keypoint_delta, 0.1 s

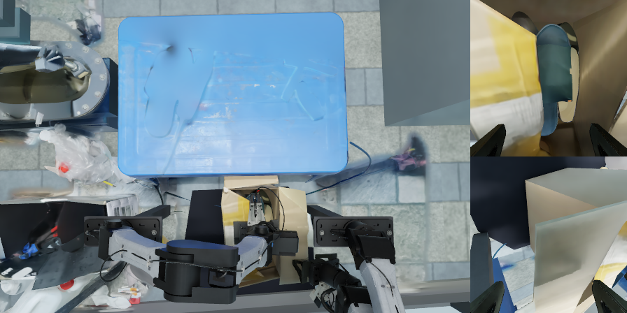R 215 1024 -280, -48 87 15, -88 -48 -6, 91. L 50 1006 -175, -1 100 0, 100 1 4, 88. Camera 858, -1 100 5, 100 1 0

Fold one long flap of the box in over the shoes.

R500499506494501503491489501 L499515499501502502492498499
